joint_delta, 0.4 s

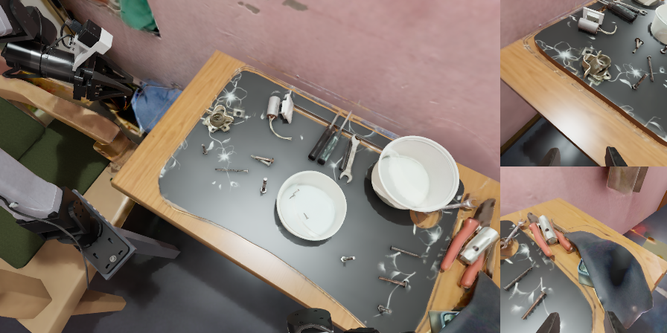R joints 49 67 34 -45 70 74, 235 -271 136, 76 -55 -35, -57 -82 6, 35. L joints 50 102 70 -71 58 98, 282 432 122, 56 -64 -52, -68 -72 15, 35. Camera 165 -11 619, 27 22 -94, 64 -77 0

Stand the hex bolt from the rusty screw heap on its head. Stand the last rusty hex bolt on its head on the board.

R495494522472508498501 L506516517462496498501
